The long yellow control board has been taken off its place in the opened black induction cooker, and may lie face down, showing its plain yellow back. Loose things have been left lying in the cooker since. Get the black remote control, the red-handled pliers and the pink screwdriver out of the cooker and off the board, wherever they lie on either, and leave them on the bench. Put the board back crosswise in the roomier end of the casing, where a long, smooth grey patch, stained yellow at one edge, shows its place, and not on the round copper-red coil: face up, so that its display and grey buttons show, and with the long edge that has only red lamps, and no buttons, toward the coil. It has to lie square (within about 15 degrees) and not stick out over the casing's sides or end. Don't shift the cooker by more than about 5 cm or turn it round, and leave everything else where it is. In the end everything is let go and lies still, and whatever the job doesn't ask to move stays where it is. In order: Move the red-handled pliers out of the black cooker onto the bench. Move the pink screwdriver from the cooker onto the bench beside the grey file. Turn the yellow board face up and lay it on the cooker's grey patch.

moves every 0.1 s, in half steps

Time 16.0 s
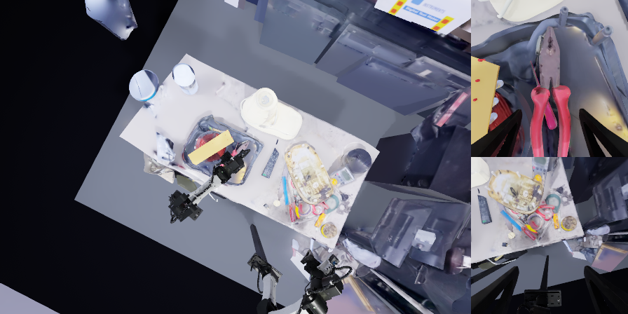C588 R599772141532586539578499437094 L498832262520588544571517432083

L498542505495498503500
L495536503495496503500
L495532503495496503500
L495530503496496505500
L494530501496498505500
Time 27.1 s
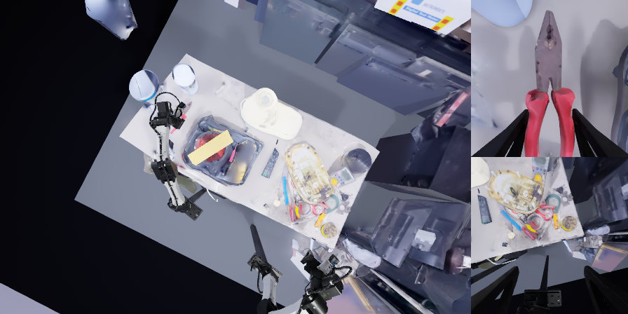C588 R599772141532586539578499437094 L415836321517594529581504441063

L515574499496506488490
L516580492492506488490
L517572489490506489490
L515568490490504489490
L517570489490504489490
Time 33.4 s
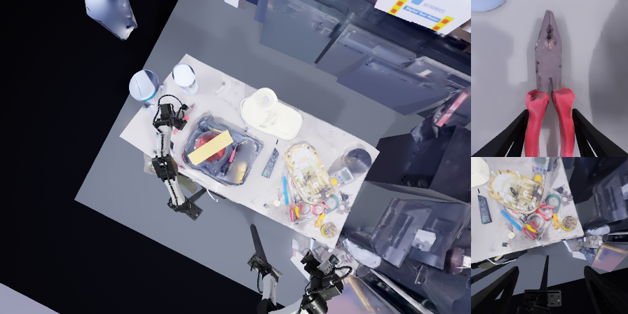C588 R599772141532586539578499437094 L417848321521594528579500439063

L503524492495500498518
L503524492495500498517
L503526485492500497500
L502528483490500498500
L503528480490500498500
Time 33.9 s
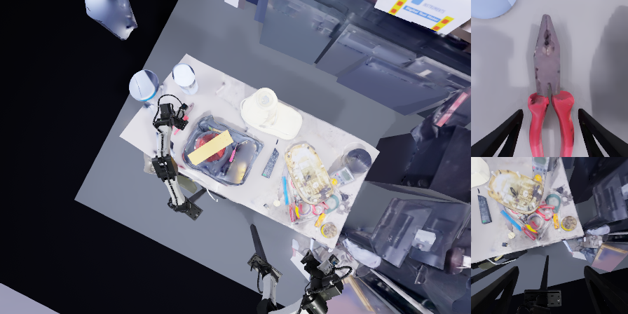C588 R599772141532586539578499437094 L417847322521593530579502439080

L505484479490500498500
L506438477488500499500
L522400464487496500500
L538370456489494501500
L559366436488490502500
L575364423486488503500
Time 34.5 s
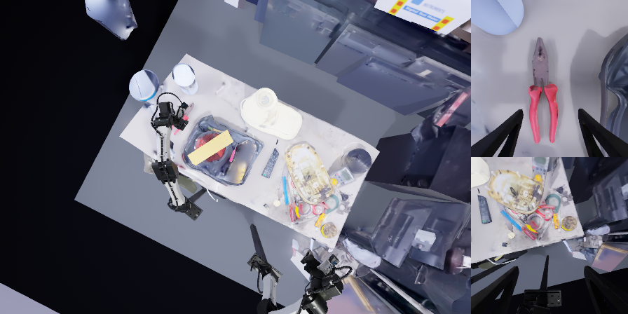C588 R599772141532586539578499437094 L421832319522593528580499440080

L580394420487486505500
L575428418485484506500
L564462415482482505500
L559492413479480507500
L558504416481480507500
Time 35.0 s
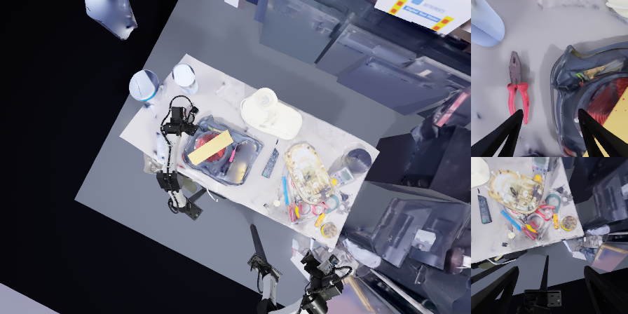C588 R599772141532586539578499437094 L438820307521594525581497442080

L560500420484480508500
L538492447493484508500
L538486456497484508500
L541488454499482507500
L551492442496482509500
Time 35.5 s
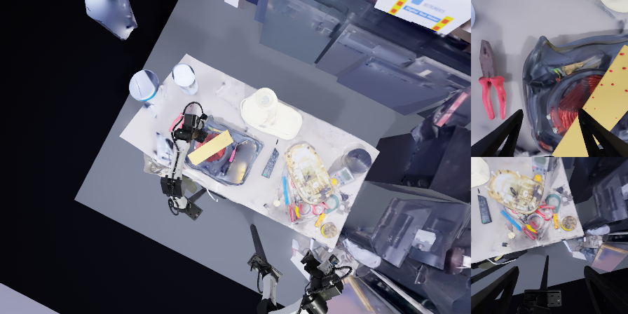C588 R599772141532586539578499437094 L450821297519596520584495446080

L537490454497484508500
L541488456499486507500
L540490452497482508500
L547492442496482509500
L535490455497484508500
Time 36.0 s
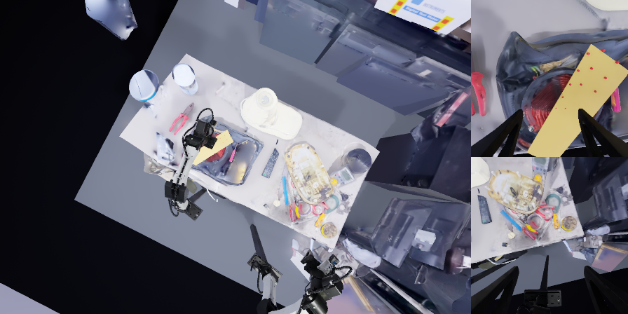C588 R599772141532586539578499437094 L463821288517597519585495448080

L538492451497484508500
L538492451498482510500
L545494443498480510500
L531492455500484509500
L533492451500484509500
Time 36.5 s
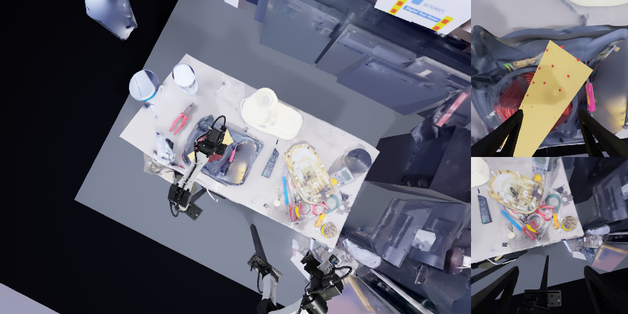C588 R599772141532586539578499437094 L475821280516597517586495450080

L534492453500482509500
L542492447498480510500
L529494456498484510500
L529494451498484510500
L529494451499482512500
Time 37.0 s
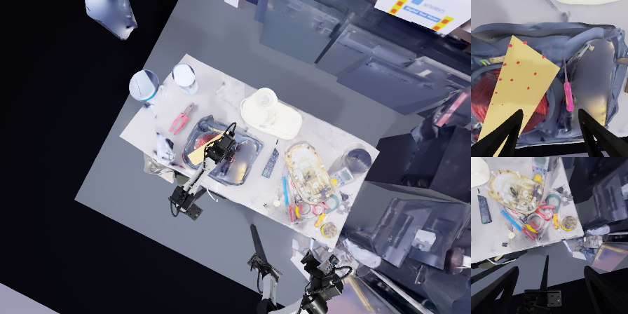C588 R599772141532586539578499437094 L486821272515597517588494454080

L531496450498482513500
L525496453498484513500
L512510467498484513500
L500520482499484512500
L494528489500486513500
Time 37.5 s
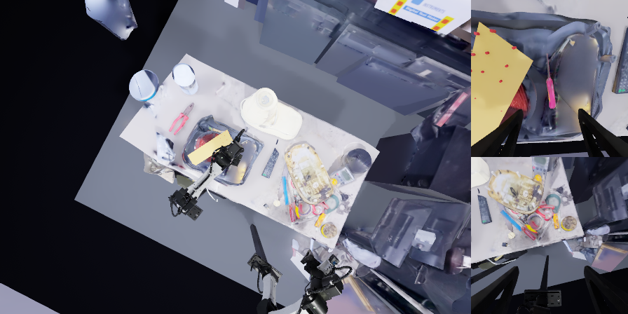C588 R599772141532586539578499437094 L494821265515597517590494457080

L493534490498488514500
L493540490498490514500
L493544490497492515500
L491546491497492515500
L491546491497492515500
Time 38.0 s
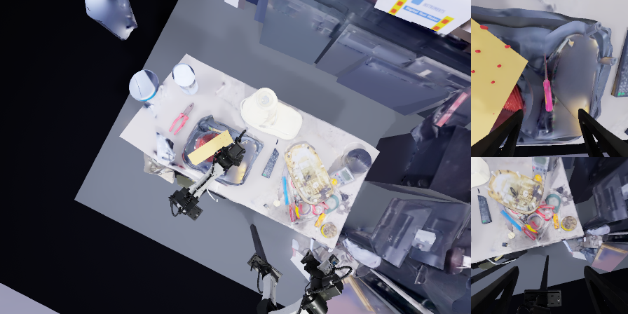C588 R599772141532586539578499437094 L496823265514597517591494459080

L490544489498492514500
L490542489498492514500
L487536493498492514500
L485530497498492514500
L482530496499492516500
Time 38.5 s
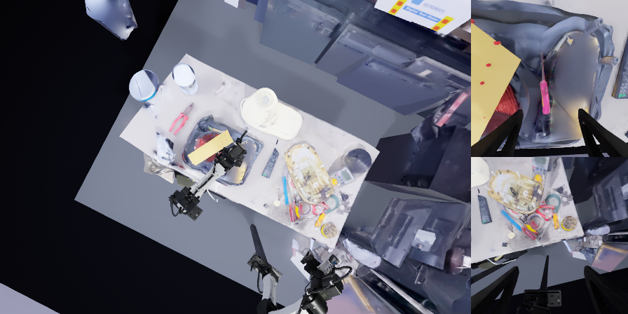C588 R599772141532586539578499437094 L498825264514597517591494460080

L482528496499494516500
L482528496498494514500
L481528494497494515500
L481528494497494515500
L481528494497494515500
L481528494497494515500
L481526494498494514500
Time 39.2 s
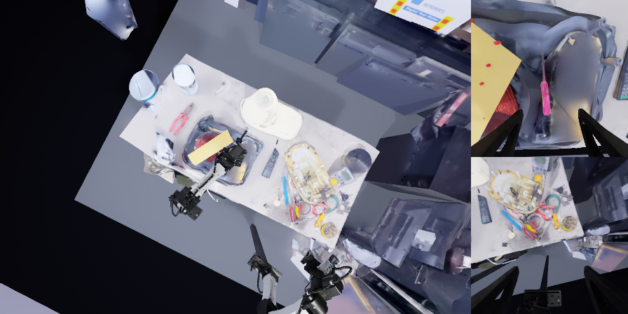C588 R599772141532586539578499437094 L497826264513598517592495460080

L481524494498496514500
L483518493498496513500
L483518493498496513500
L485518492498496513500
L485516492498496513500
L485516492497496511500
L485516492498496510500
L485516492498496510500
L485516492498496510500
L485516492498496510500
L486514494498498510500
